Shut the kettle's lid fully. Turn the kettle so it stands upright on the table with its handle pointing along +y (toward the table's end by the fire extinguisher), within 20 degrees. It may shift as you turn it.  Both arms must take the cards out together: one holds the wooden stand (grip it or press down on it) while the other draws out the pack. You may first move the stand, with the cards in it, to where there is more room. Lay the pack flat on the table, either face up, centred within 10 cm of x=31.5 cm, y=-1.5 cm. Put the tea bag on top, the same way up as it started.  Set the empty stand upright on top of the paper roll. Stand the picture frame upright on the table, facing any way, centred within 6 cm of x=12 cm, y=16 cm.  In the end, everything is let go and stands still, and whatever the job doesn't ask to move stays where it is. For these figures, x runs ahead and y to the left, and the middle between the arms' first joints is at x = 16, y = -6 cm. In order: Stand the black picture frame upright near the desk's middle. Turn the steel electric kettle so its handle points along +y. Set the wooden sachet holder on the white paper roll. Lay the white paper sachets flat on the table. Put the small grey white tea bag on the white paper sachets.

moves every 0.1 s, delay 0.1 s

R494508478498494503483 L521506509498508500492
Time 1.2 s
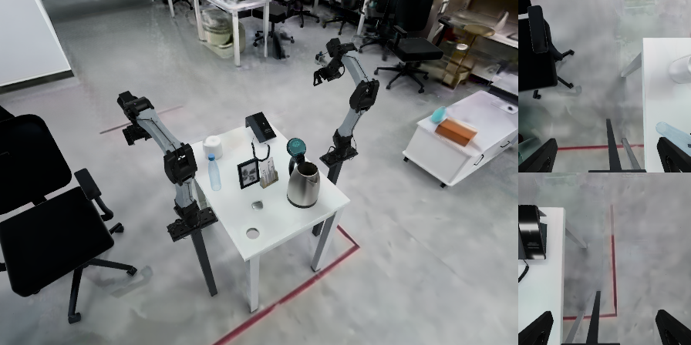C547 R583692600475588540585500552095 L381691477475588541586500552095

R489516456495487505483 L543512519496516499492
R484521436493482508475 L561517526494523499488
R481516429494479510483 L564516525494523499492
R480518427493478511475 L561515522494522500488
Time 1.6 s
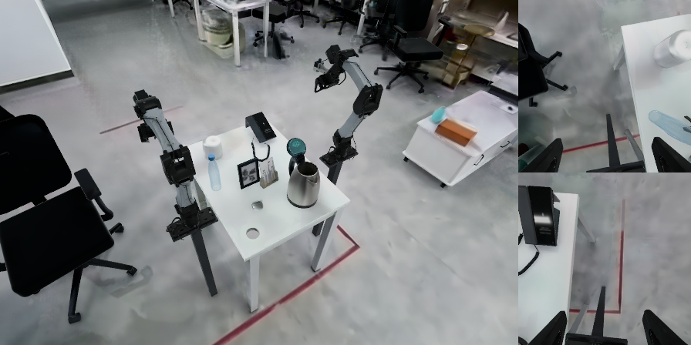C547 R579698585466588532577508563062 L398696486487591540596501529081

R480521427491478510483 L559515521494521500491
R481522427490478510475 L559517522494521499495
R482522427489479510483 L560519524493521499500
R483521428489481510475 L561521524492522499488
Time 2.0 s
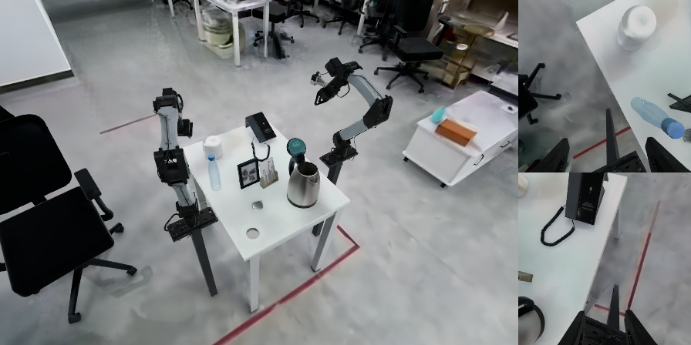C547 R574706562452586515558518579029 L420700493499593536600501500073

R483521429488482510483 L562520523492523499488
R482520432489484510480 L562517521493523499481
R482519435489486510488 L564512520494524498487
R481518439489489510500 L565514515495526498489
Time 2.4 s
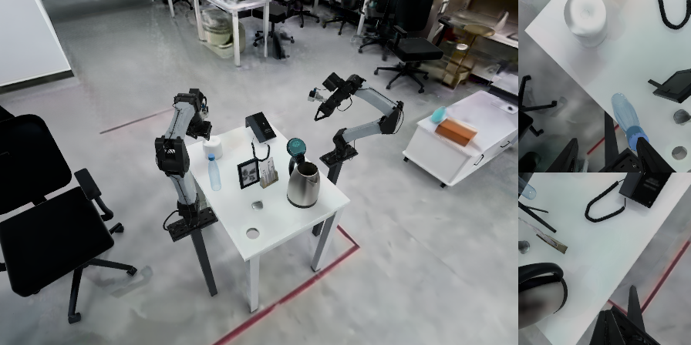C547 R570714536444582490529530591000 L441708500507596526596500473050

R480516444489493510500 L567518510494528498495
R476514447489495511500 L564524502493529497500
R473513447489496512500 L562527498492530497500
R476503468492502511500 L559532493492531496500
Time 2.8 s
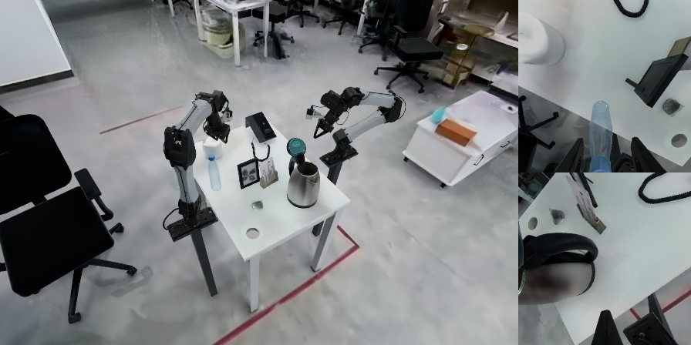C547 R567724515446578470507540592000 L461716502514598515584496446046

R479493487494507510500 L559535488492532496500
R482487502496510508500 L559539484492532496500
R488491503497507505500 L557544480491532496500
R493495503499505503500 L538533484493522497500
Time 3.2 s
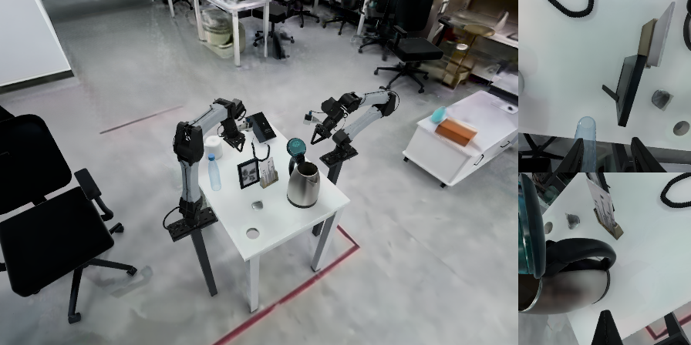C547 R563723511440573468507545589000 L479728499518598502563490423046

R495496503499503503500 L520518490495513497500
R497498503500502502500 L507505495498506497500
R498499502 L503501496498503498500
L501501495497502499500
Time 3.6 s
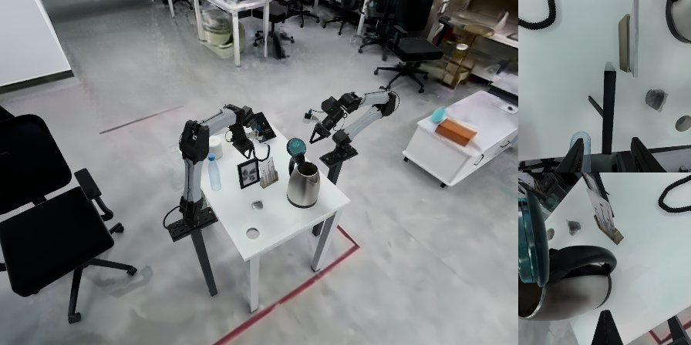C547 R562722511438572469508545589000 L485732497520598498554488417046

L500501494497501499500
L500501495497501499500
L500501496
L499501497
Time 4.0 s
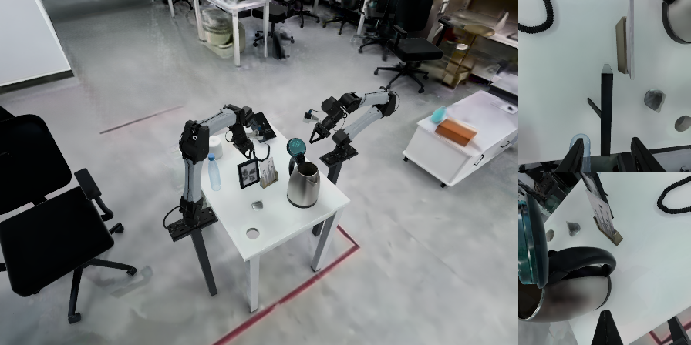C547 R562722511437572469508545589000 L485732497522598497553486416046

L498501498
L498502498
L498501498
L498501499
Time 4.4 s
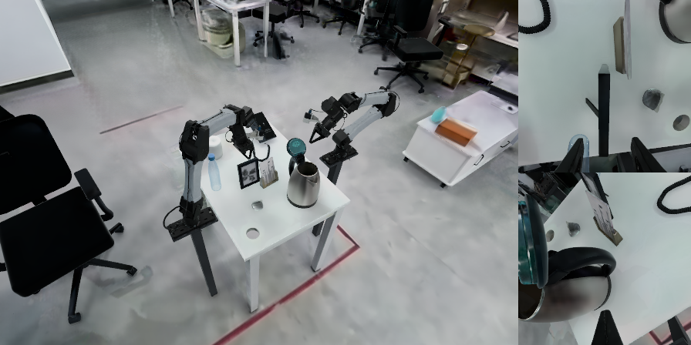C547 R562722511437572469509545589000 L485733496522598496552485416046

hold
hold
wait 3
R485501493500502500500 L502514501500501501500
R470503487500503500500 L504528502
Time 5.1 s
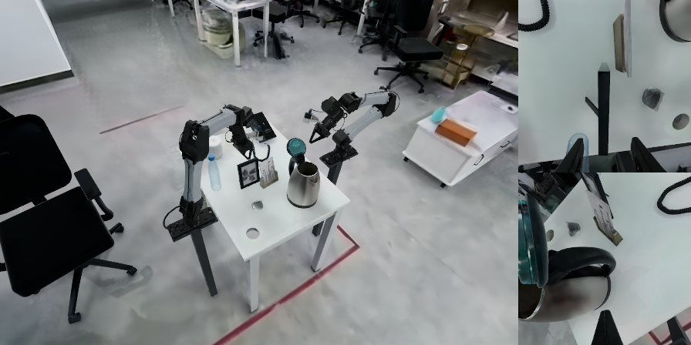C547 R562722511437572469508545589000 L485733496521598496553485416046

R457501482500505500500 L507535502
R451496479499506501500 L510533505
R459476478497505505500 L512523507504501498500
R466456478496504508500 L511515509505501498500
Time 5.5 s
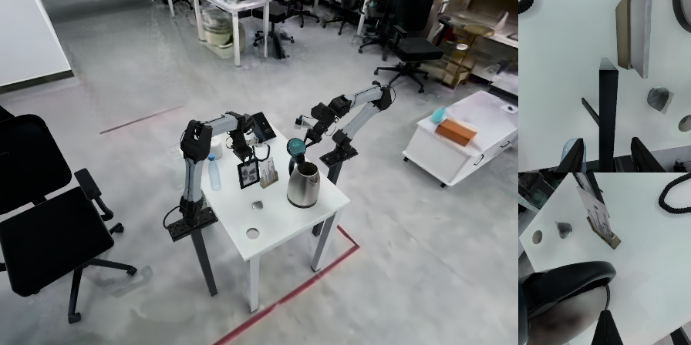C547 R550728507443578475515540591000 L484744495519598492553483417046

R480447476495503509500 L510508507504501498500
R491450475496503506500 L509504505503501498500
R503464473498502502500 L508503503
R510472473500503499500 L507503502
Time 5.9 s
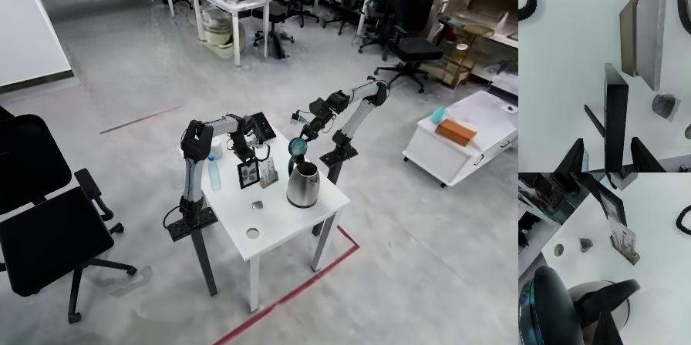C547 R546713497437571471509545589000 L485745496521598495553484416046

R513480472500505499500 L507502501
R514484471501506499500 L506503501
R507493485501514493517 L505503500501501500460
R499499499502522488517 L504502500501500500460
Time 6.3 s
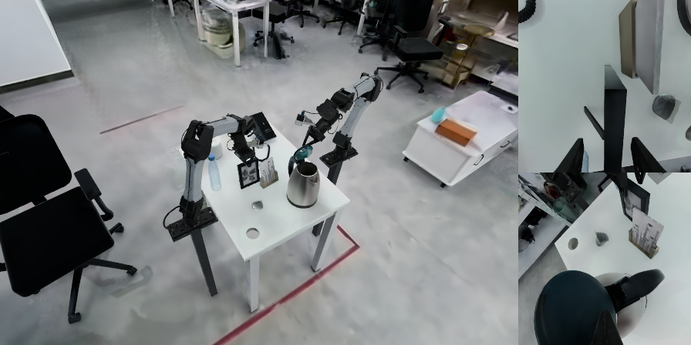C547 R551708485439573470508544589005 L486746496521598495552485416025

R495503510503528484527 L502501500501500500475
R497506513504529483515 L500501501500499501488
R500507514504529482515 L497493500500499501488
R502508515504529481508 L494485498500499501488
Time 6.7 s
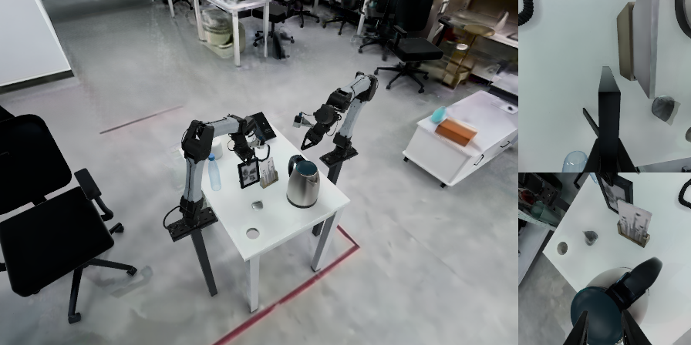C547 R548709485446583486537539585035 L487746496521598495552484416013

R503508515504529481522 L489478497
R503508516505529480518 L484472495
R505508514505528479522 L486472496
R507508513504528479514 L489473499503500499490
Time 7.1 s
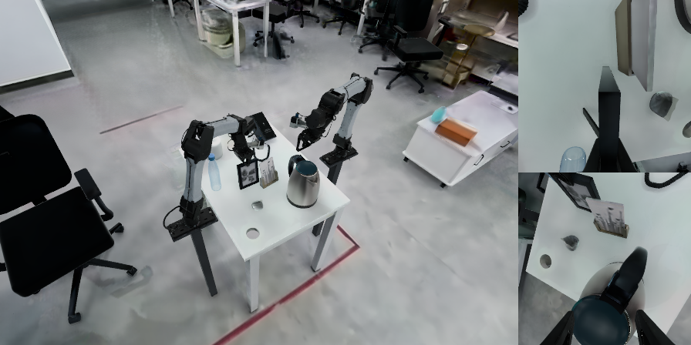C547 R545710487459591501563528572063 L485745494519598492552483416013

R508511514504527478507 L493476502504500498490
R508512515505527477500 L495478504505501498490
R505517517505527477500 L496479505505501498490
R503521518505527476500 L496479505505501498490
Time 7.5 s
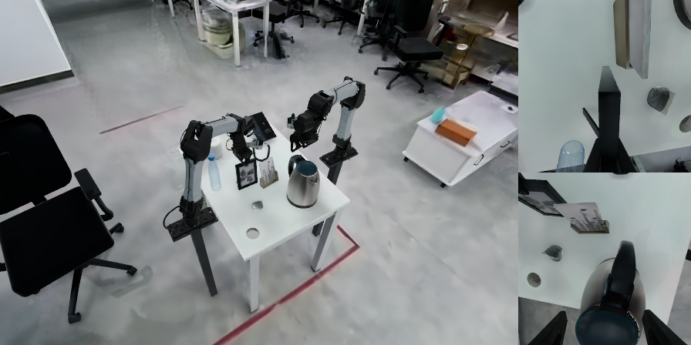C547 R542713489477597510583514553070 L484744493519598492552483416013

R507516515505519482500 L497481505504500498490
R511508510504512487500 L498488503503500498490
R514500506503506492500 L499496501
R513497505503503494500 L499502499
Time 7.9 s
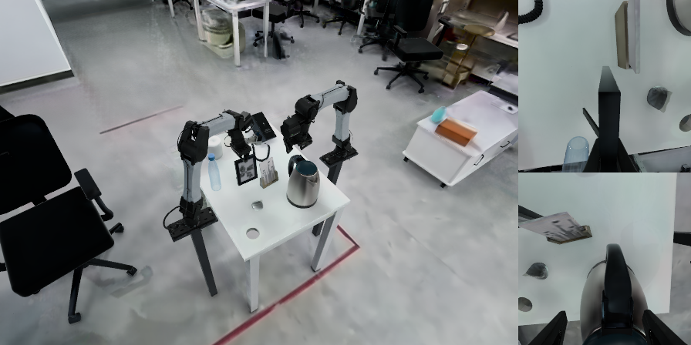C547 R541718492491599513592503540070 L483738494521598496552486416013

R511498505503502495500 L500503499
R510499504504502495500 L500503500
R509500504503502496500 L500503500
R508501504504501496500 L500503500
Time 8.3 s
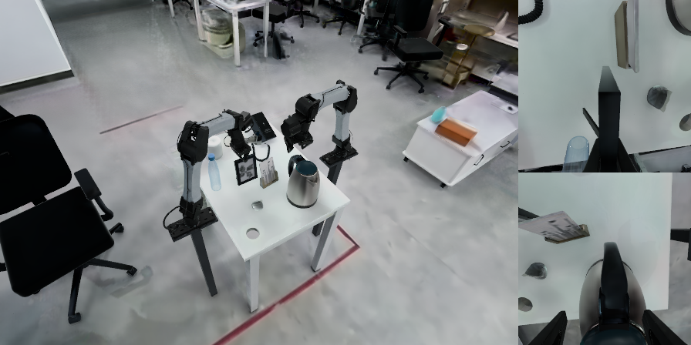C547 R541717492491599513592503538070 L483738494521598496551486415013

R510502505504500495500 L500503499
R509502506504499495500 L500503499
R509500507503499496500 L500503499
R509499507503499496500 L500503499
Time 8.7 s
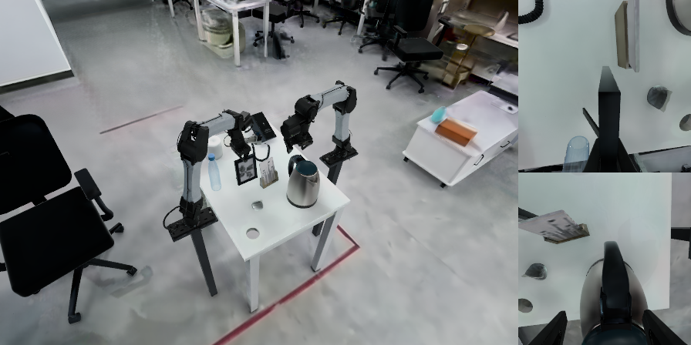C547 R541718491492599514593502538070 L483738494521598496552485416013

R509499507503499496500 L500502500
R509499507503500496500
R509499507503500496500
R509499507503500496500
R509513508503499496500 L486493484500510500490
R509528510503498496500 L471484468499520500490
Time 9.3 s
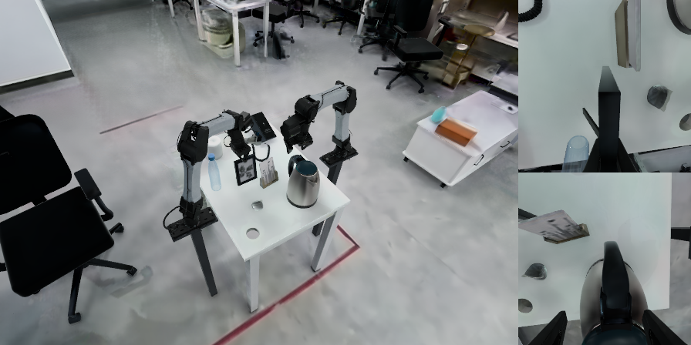C547 R542718491493599514593501538070 L483739494521598495550485415013

R507535510503498497500 L468475451499528500490
R497530503498498503500 L474467442500533499490
R484520494493499509500 L491469433499536498490
R478518490491499512500 L501476427497537499490
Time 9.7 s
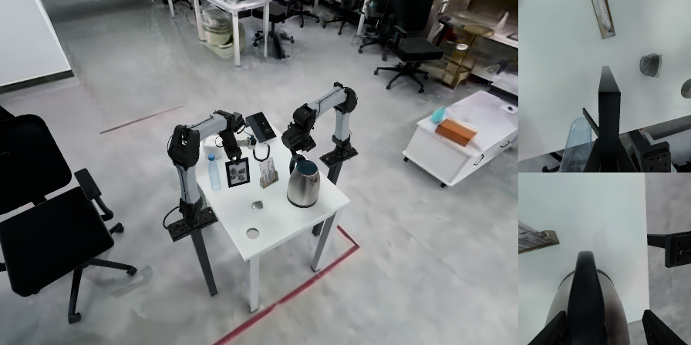C547 R550729498506597525591485539070 L473731481519598493527488404013

R475513487490499513500 L510485424495538500490
R474509486490500513500 L511490425495536501490
R473504485490500513500 L508502427495529501490
R473501485490500513500 L506512427496523501490
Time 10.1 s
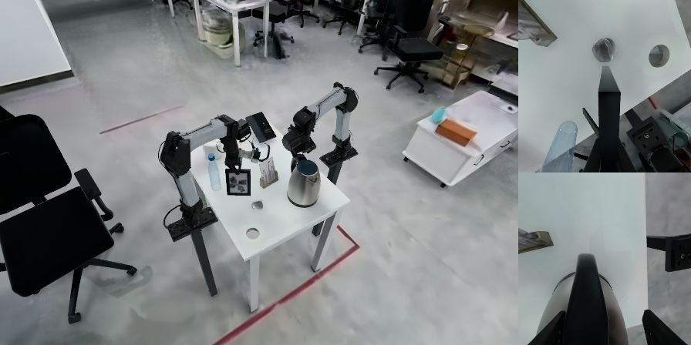C547 R550731498506597525590484540070 L478728459514598484489486402013

R473501485490501513500 L502527432497518501490
R473501484490501513500 L503536441498515499490
R475502484490501513460 L505537464499507498490
R477503485491500512460 L508534482500502496490
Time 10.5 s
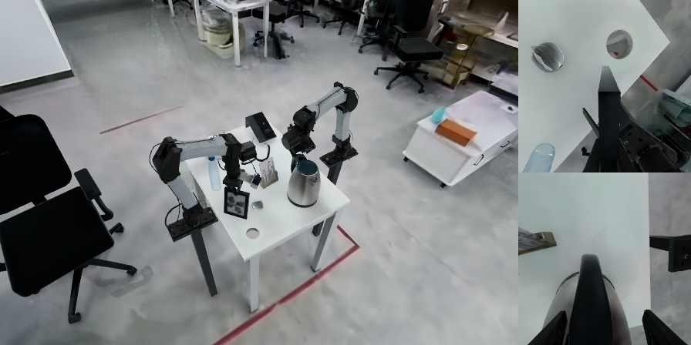C547 R548731498503597522591488539051 L476740437505597478468481407013

R480503486493500509470 L511523496501498495490
R482503487494500508483 L511515499501498495490
R482503487494500508483 L510506500500499496490
R482503487494500508483 L507503499
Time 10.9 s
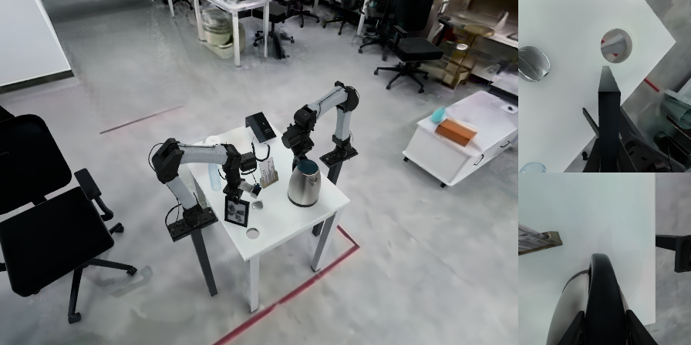C547 R548731498502598521591490540038 L477746437508597479469482407013

R481500482494490507490 L504503498
R480497479494480507490 L503503498
R479495474494471506490 L503503498
R479494471494467506490 L503503498
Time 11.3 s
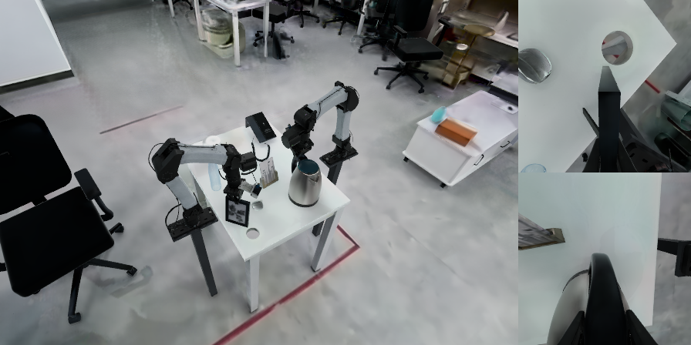C547 R547731497499598520586491551038 L477746437508597479469482407013

R481494466494464506490 L503503498500499499540
R484494465495463505490 L503503498500500499540
R487495465495462505490 L502502498500500500532
R490496465496462504490 L499499499499500501505
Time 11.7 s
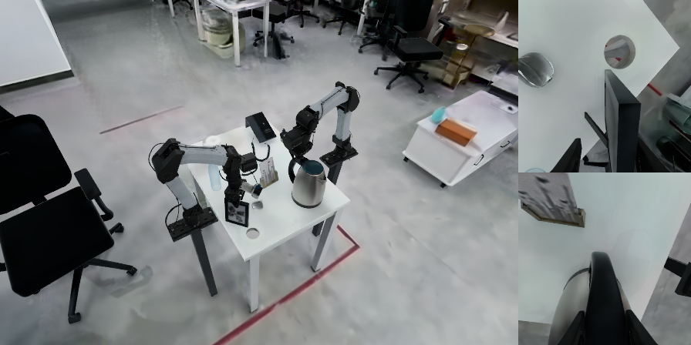C547 R545731490492599515564494577038 L479747437511597480469484406053

R493496464496462503490 L495475504
R496496463496462503490 L492452509
R500496461496463502490 L496450515502495493507
R503496461496463502490 L497462518503491486506
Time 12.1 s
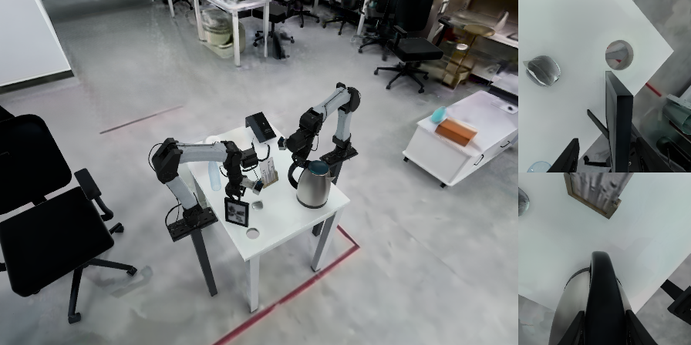C547 R545731482487599509533495594038 L481737440516597481470486405057

R507497460496462502490 L495476516504488482509
R509497460496462501490 L501480517505487479506
R513497460496463501490 L508481519506486477510
R515497460496463501490 L513480523507485475507
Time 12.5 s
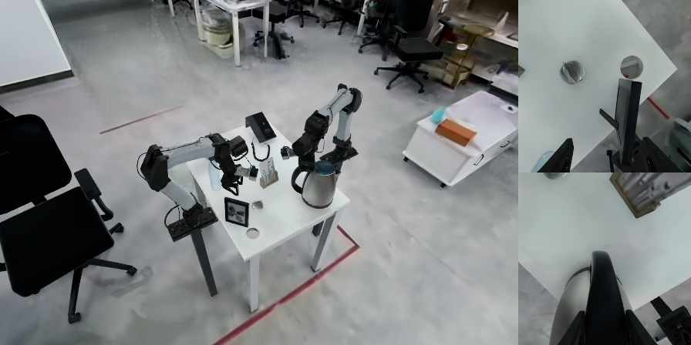C547 R550731474486599504497495600038 L480731445536593489482495402068

R519498460496463501490 L516478525507484473527
R521499461496463500490 L517476527507483472524
R522501464496464500490 L518474527508483471513
R521503466495465500490 L518473528509483471500
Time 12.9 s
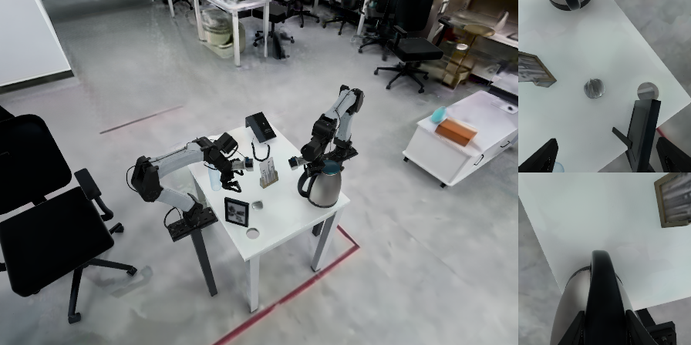C547 R557731466486599499462495593038 L483726451558581502499503400094

R515504473495475500490 L518471530509483470500
R510505479495485500490 L518469532510482470500
R505503484495493499490 L518467533510482469500
R503503485495496499490 L518464533511482469500
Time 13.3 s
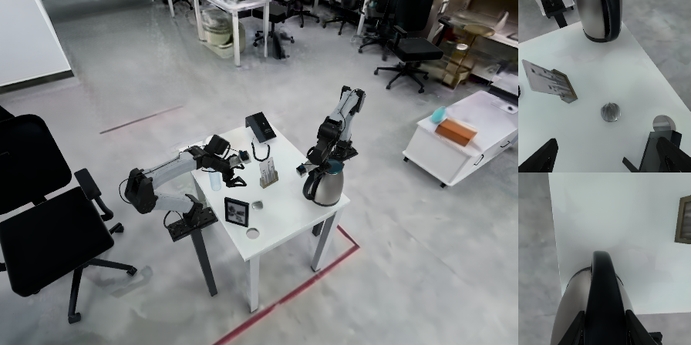C547 R560731463486599497446495584037 L486723457575564518518507402094

R503503485495497499490 L517461535511481468500
R503503485495497499490 L516458536512480468500
R503503485495497499534 L514457537513478468500
R503504485495497499534 L512454537514477467500
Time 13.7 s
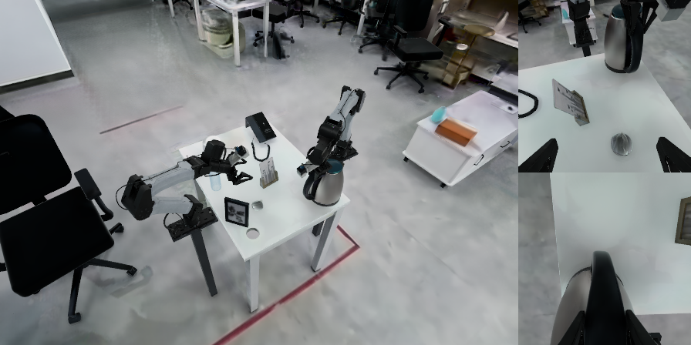C547 R561731462487599496445496583046 L491719465584542534535505407094

R501503488496498500524 L511451537514477466500
R500503494 L509448538514477465500
R503481501 L504452530512481472500
R506458506 L499459522510486480500
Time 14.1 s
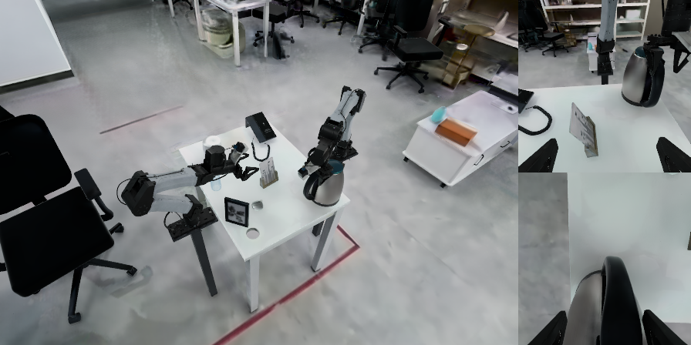C547 R562731458487599491443501582070 L496715472584520550551500414094

R501449507502508505491 L495463514509490485500
R497453509503517510491 L494469510508493489500
R492469517507524513485 L495478507506494492500
R486477520508528515489 L495483506505495495500
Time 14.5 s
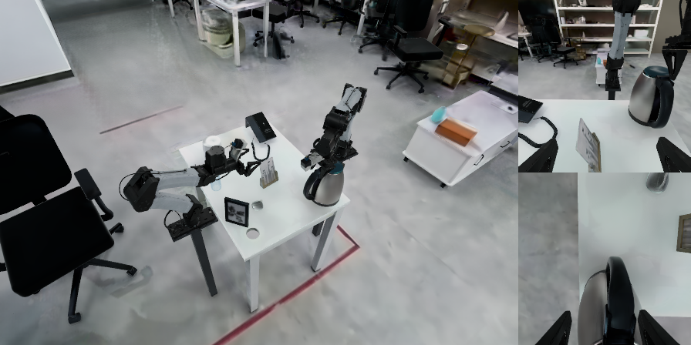C547 R562716456479597489449499586057 L495709474583510555555499417094

R478482520508531518493 L496487504504496496500
R473485520507532520500 L497492503503498498500
R466492521506532521490 L499496501
R459496522506532522491
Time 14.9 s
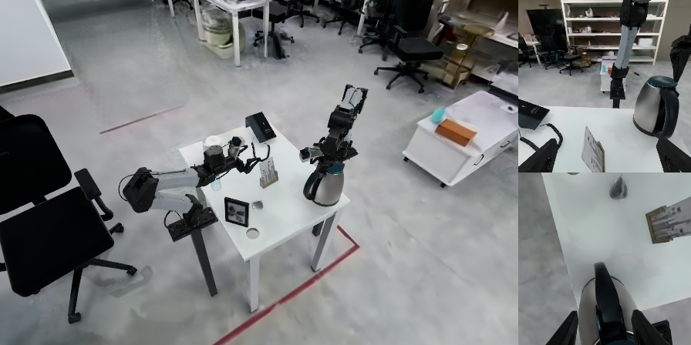C547 R557713459464593501474489596046 L494705475581504558558500419094

R450505524505532522487
R444513525505532523491
R438522528504532524487
R437529527504531524492
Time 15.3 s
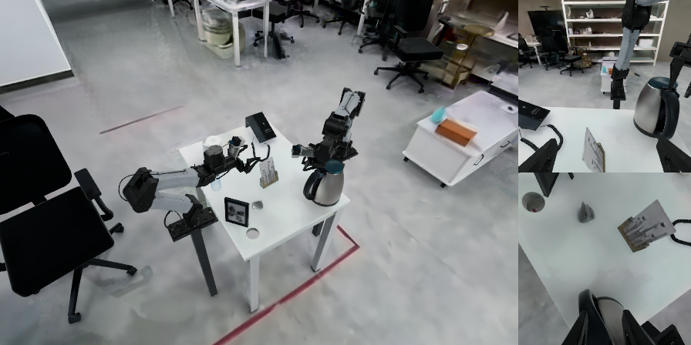C547 R544718465451586517504483598029 L494705476581504558558500419094

R440535524504530525500
R442536521503530526500
R447538519503529526500
R451537519503529527500
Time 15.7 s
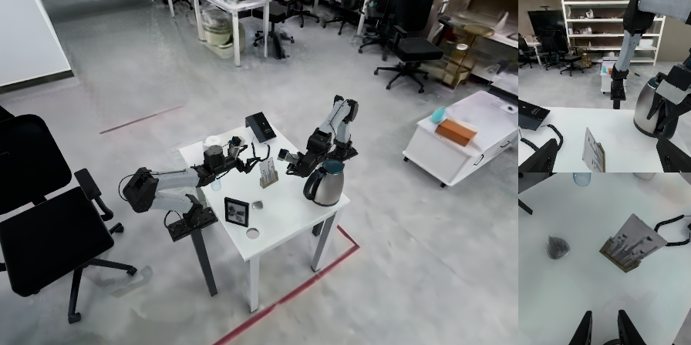C547 R530731470445577533530481594025 L494705476581504558558500419094

R456539519503529527500
R460541520503530527500
R463541518503529527500
R464539517503529528500
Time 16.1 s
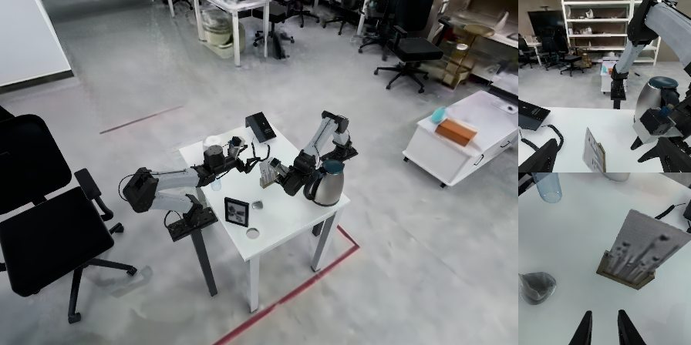C547 R518752474444564553560487579025 L494705476581504558558501419094

R475519515503521523500
R486501515504513516500
R494485514505507510500
R494480511505504508500
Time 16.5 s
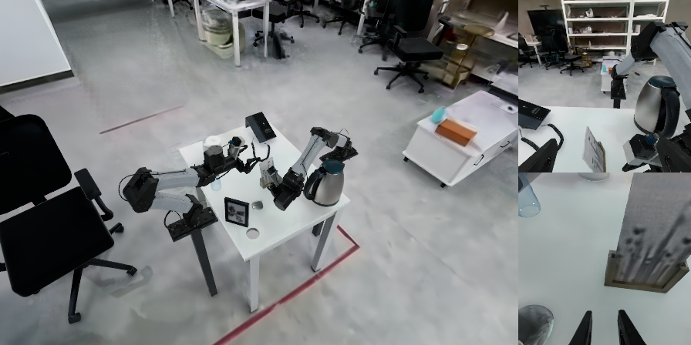C547 R513761475445557562573497568025 L494706476581505558558501419094

R494483510505502506500
R496487511506502505500
R496489510505501503500
R497491508504501502500
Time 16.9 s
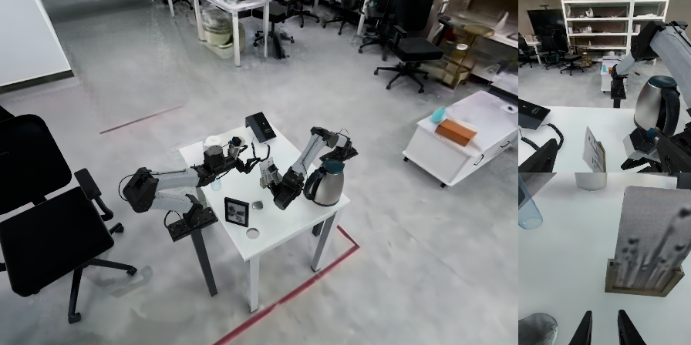C547 R512758476444553564575499567025 L494706476581505558558501419094

R498495504
R499497501
hold
hold
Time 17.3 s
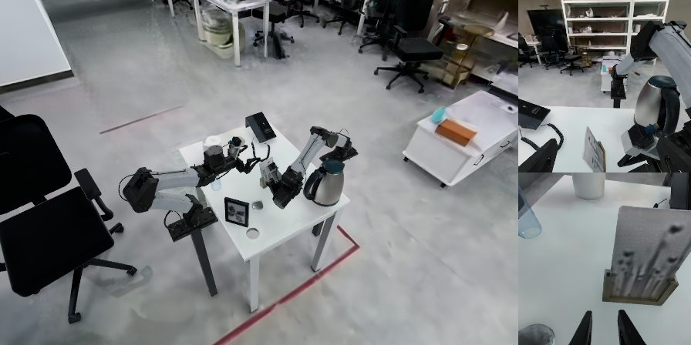C547 R511756478444550565575498566025 L494706476581505558558501419094

hold
R501501499
R501501499
hold
R501501499
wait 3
R496510506
R491519513500502500500
R487526519
R483528522499503500500
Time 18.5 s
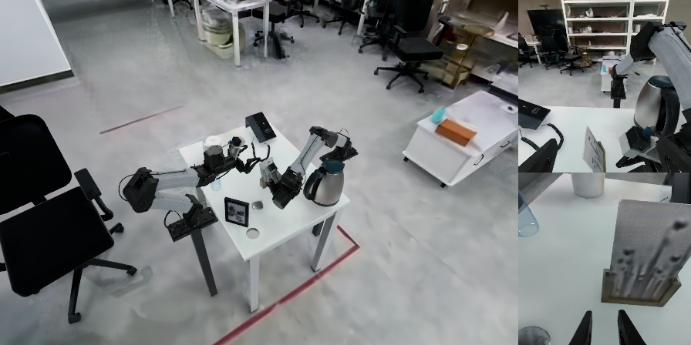C547 R511759479444550566575498566025 L494706476581505558558501419094

R484526519
R486521513
R491516506
R496513502
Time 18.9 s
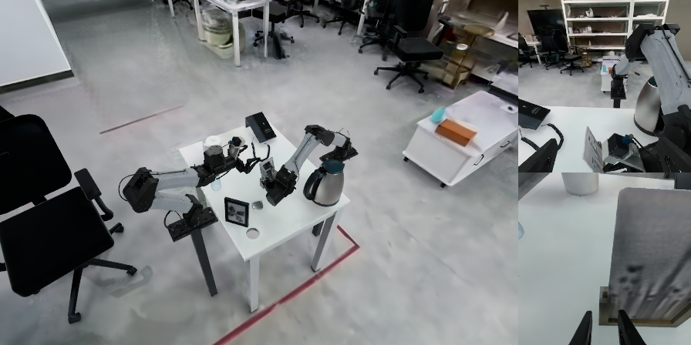C547 R506764486446551567577499563025 L494706476581505558558501419094

R498510501
R499509502
R500509503
R501509503
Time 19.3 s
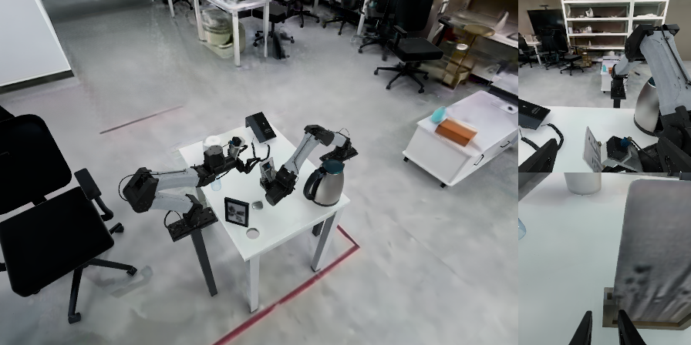C547 R505764485445551566577500564025 L494706476581505558558501419094

R501508503
R500506503
R500503502
hold
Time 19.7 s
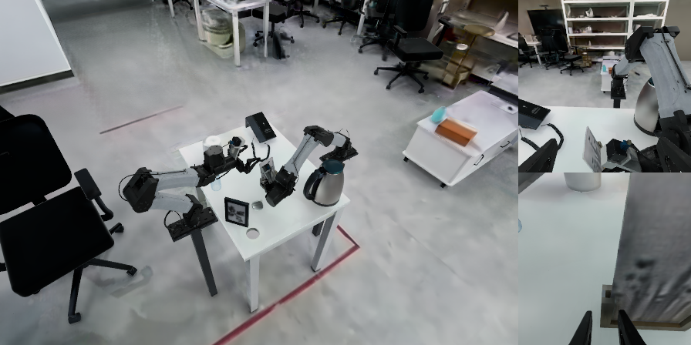C547 R506767486446551566577498564025 L494706476581505558558501419094

hold
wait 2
R499500502500500501500
R498501505499500502500
R498500504
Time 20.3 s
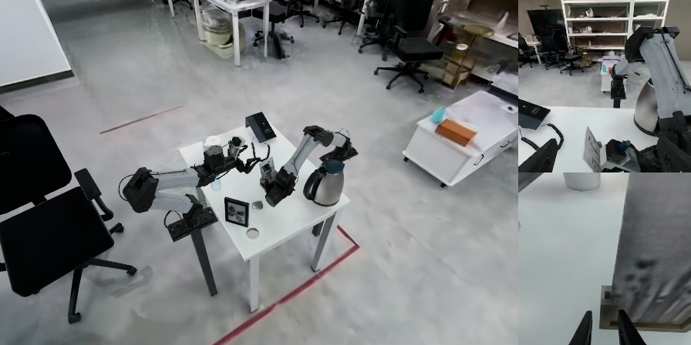C547 R506768487446551567577498564025 L494706476581505558558501419094

R497496502498500503500
R495492498498500503500
R496491497498499503500
R497490497498500503500
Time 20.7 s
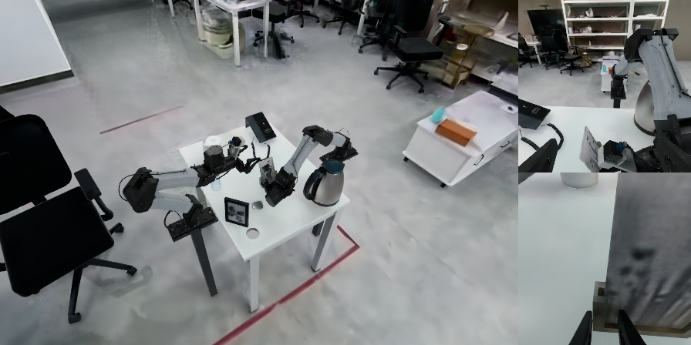C547 R506769488446551567577497564025 L494706476581505558558501419094

R497490497498500503500
R497490498498500502476
R497490498498500502476
R497491499498500502490
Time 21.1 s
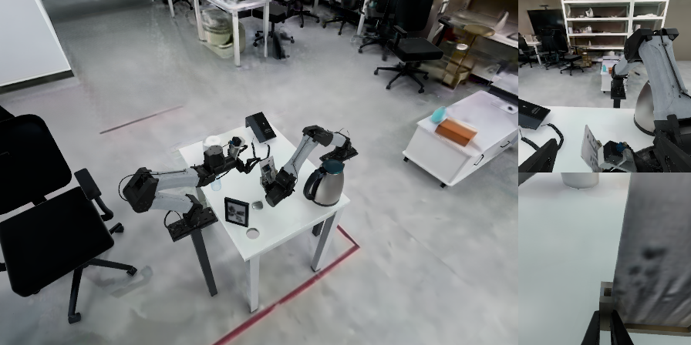C547 R506769488445551567577498564011 L494706476581505558558501419094

R498491499499500502490
R499493499499500501490
R500496500
R500472500
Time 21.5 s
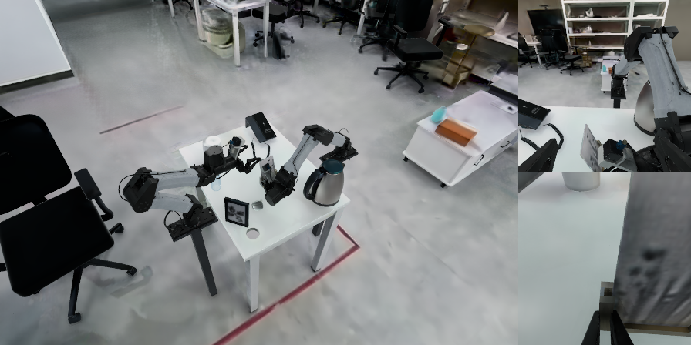C547 R505768487445551566577500564011 L494706476581505558558501419094

R500448500
R503435498501490502490
R506433494501481504490
R510444493504473504490
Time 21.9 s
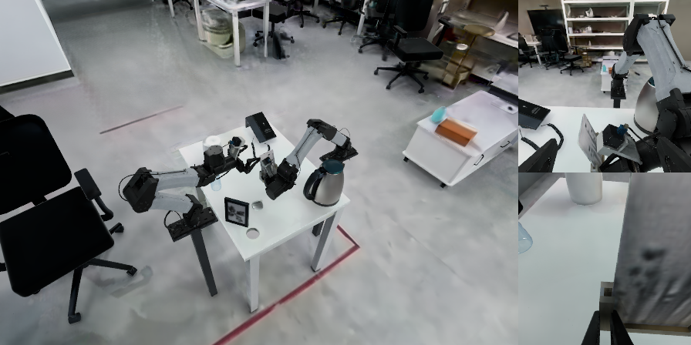C547 R507752489440551562573502569011 L494706476581505558558501419094

R505454485504469506490
R501463477504466507490
R499466474503466507490
R496468472501465508490
